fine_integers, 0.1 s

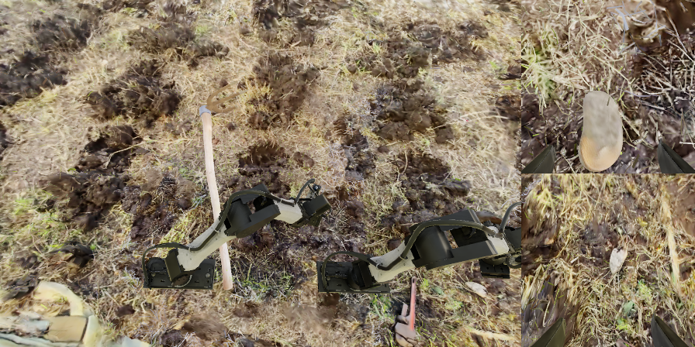R 46 -693 254, -10 -56 -82, -98 17 0, 67. L 280 -158 86, 47 -23 -85, -43 -90 1, 80. Camera -162 7 1170, 49 2 -87, 2 -100 -1
4609,-69294,25430,16901,-20166,5255,6677,27983,-15786,8601,28339,-6375,7971,8031

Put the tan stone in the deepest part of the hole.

4627,-69305,25450,16905,-20170,5262,6574,27686,-15071,4228,28686,-7005,7294,8044
